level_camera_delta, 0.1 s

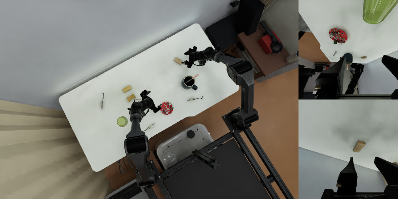R 242 1174 454, -51 84 18, -31 2 -95, 62. L 31 1122 166, 46 81 37, -64 1 77, 99. Camera 1258, 0 99 15, 100 0 0

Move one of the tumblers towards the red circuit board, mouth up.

R490519500499503504499 L470505489498496508501
